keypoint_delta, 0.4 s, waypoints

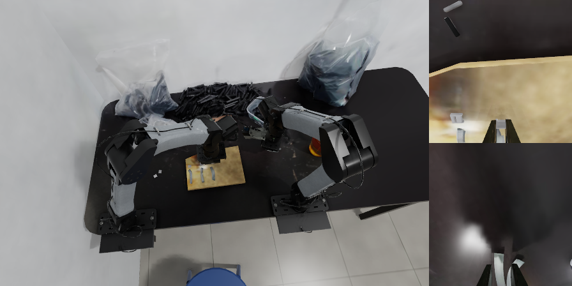R 203 826 432, -2 100 7, 28 -6 96, 20. L -21 821 362, 2 100 0, 99 -2 12, 10. Camera 854, -1 88 48, 100 2 0

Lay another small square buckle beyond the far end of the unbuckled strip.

R500500499501500507498500498 L502498500490500503511499506
